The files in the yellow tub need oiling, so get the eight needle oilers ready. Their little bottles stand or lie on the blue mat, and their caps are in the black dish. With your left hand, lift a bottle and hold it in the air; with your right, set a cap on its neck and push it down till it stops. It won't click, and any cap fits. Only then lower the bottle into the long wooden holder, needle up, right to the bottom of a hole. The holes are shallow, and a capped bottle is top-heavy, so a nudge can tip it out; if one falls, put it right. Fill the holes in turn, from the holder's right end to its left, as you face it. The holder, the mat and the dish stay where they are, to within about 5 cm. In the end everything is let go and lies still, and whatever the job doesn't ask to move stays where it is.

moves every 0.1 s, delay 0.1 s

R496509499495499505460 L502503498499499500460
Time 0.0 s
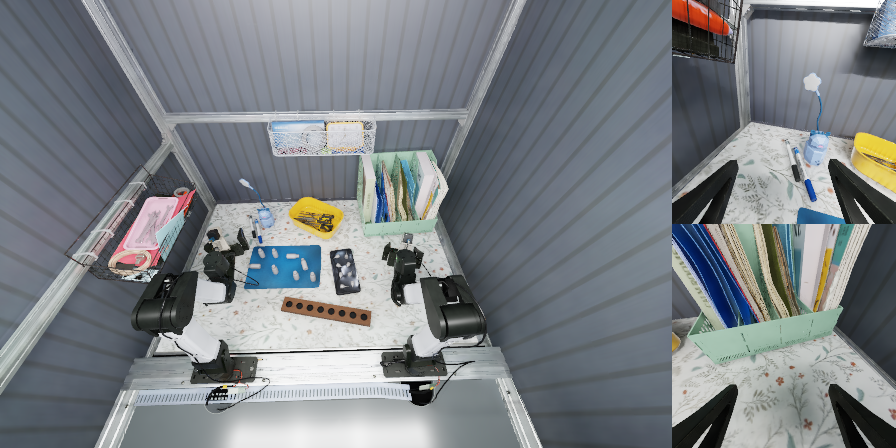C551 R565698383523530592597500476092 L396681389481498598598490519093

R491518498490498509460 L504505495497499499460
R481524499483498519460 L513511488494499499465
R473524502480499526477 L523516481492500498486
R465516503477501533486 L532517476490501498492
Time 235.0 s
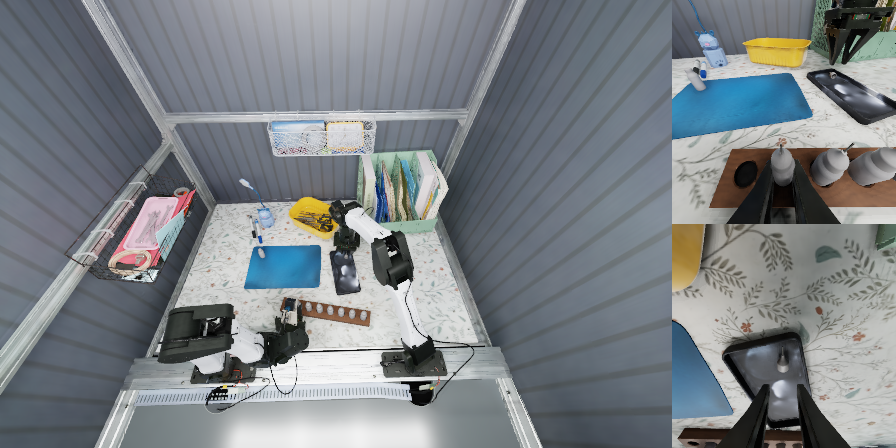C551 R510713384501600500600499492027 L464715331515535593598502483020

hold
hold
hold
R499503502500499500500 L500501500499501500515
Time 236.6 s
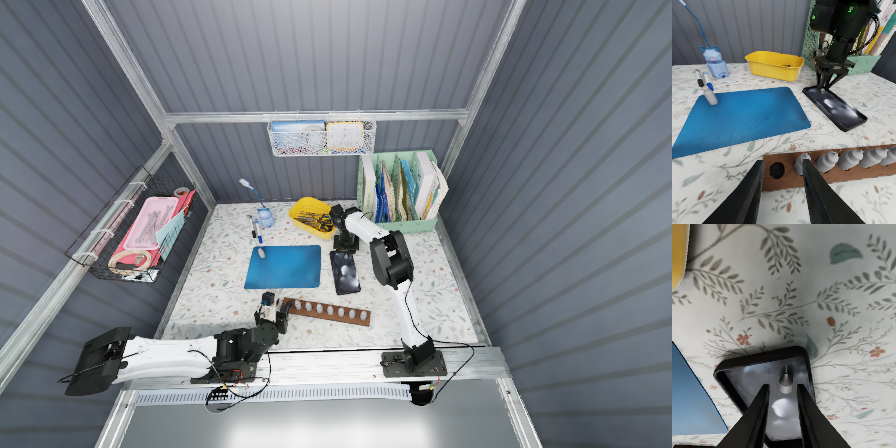C551 R509718385500600503600501492027 L453699330525536590597494476041

R503515494496499498500 L481484562505488498500
R503516494496499498500 L482482566507491497500
R503515494496499498500 L483478569509493496500
R503515494496499498500 L483476573510497496500
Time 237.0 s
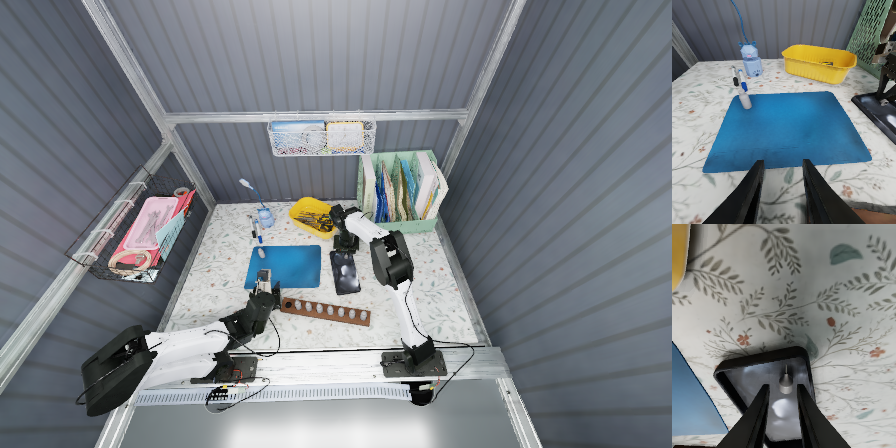C551 R509718385500600503600501492027 L439703349502542591600502497041

R503515494496499498500 L483472576512499495500
R503514495497500498500 L481474578513501496500
R502512496 L479476577513502498500
R501507498 L477481567513502499500
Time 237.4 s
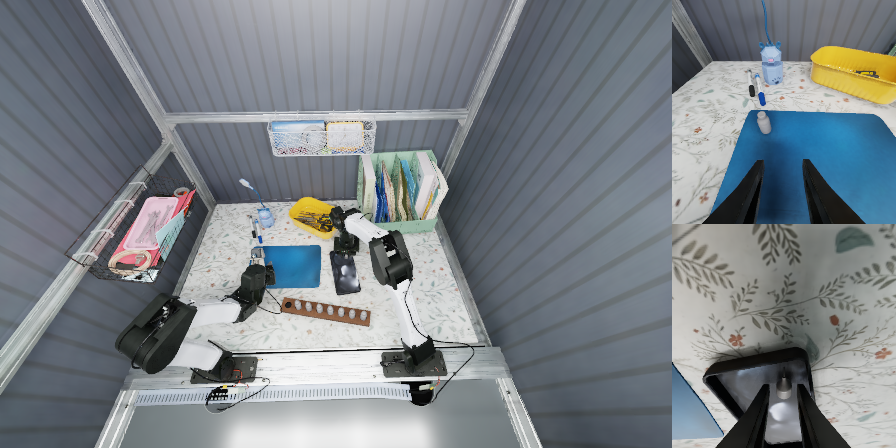C551 R510721383501600501600499493027 L428705371493543590600502507041

L476483557513501500500
L485488536511500500500
L493491521509500500500
L501486512509501500500
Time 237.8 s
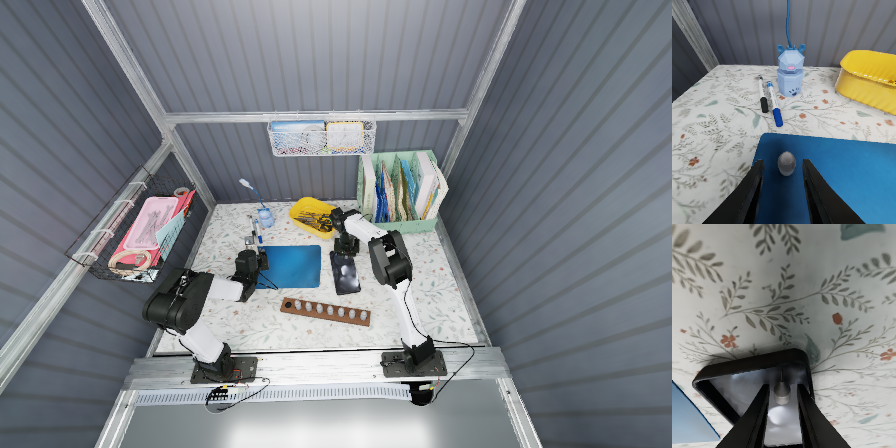C551 R510722383501600500600499493027 L418709385488543590599502512041

L503481510509501500500
L504478509509501500500
L504478509509501500500
L504479509509501500500
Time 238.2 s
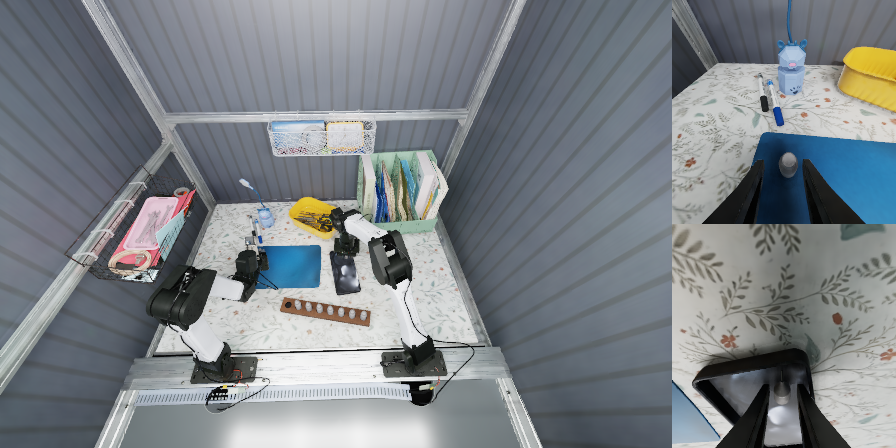C551 R510722383501600500600499493027 L418710386489543590599502512041

L504479509509501500500
L503480508508501500500
L502484506506500500500
L501490503504500500500
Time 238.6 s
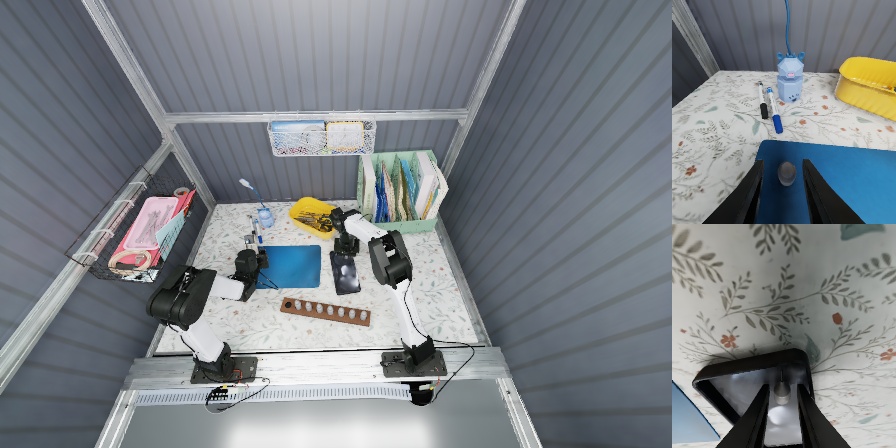C551 R510722383501600500600499493027 L418707387489538592599502511041

L500494501
L500496500
L501498500
hold
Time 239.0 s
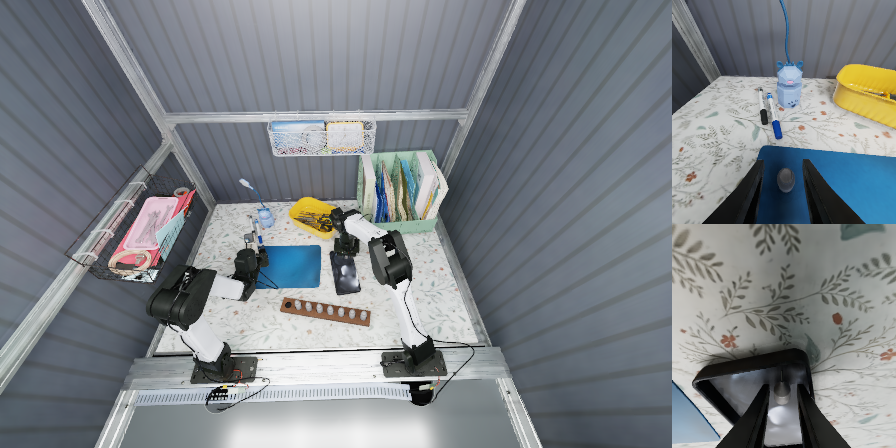C551 R510722383501600500600499493027 L418706388489535593599501511041

hold
R500501501500500500482
R500501501500500500482
R500501501500500500490
